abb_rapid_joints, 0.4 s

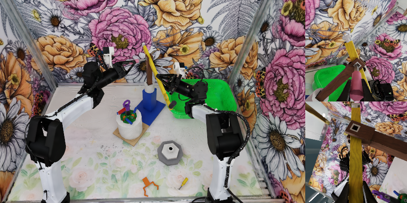R joints 8 115 74 73 -58 100, 467 -89 322, 32 91 27, 38 15 -91, 20. L joints -18 113 92 32 37 -53, 517 25 362, 55 -82 15, -63 -29 72, 15. Camera -145 -50 876, 65 -1 -76, -2 -100 0
T_ROB_R: MoveAbsJ [8.3,115.2,74.1,73.1,-58.3,100.3], vmax, fine, tool0;
T_ROB_R: g_MoveTo 19.8;
T_ROB_L: MoveAbsJ [-18.2,113.3,92.3,32.2,37.2,-53.2], vmax, fine, tool0;
T_ROB_L: g_MoveTo 15.5;

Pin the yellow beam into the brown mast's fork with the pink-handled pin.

T_ROB_R: g_MoveTo 0.0;
T_ROB_L: MoveAbsJ [-18.9,114.0,93.2,32.5,36.6,-53.3], vmax, fine, tool0;
T_ROB_L: g_MoveTo 0.0;
